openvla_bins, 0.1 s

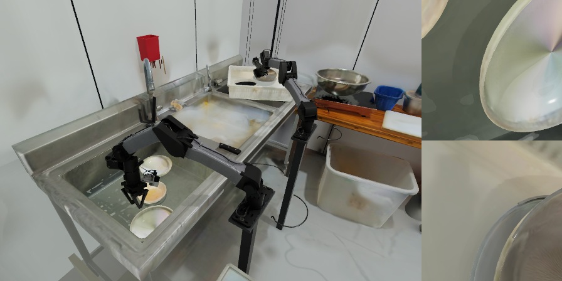R 357 -503 1762, -18 9 98, 90 -39 20, 3. L -306 257 934, 6 97 22, 72 11 -69, 55. Camera 707, 0 -84 -55

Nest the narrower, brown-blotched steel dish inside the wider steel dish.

129 129 129 128 128 128 0 128 131 130 128 127 128 154
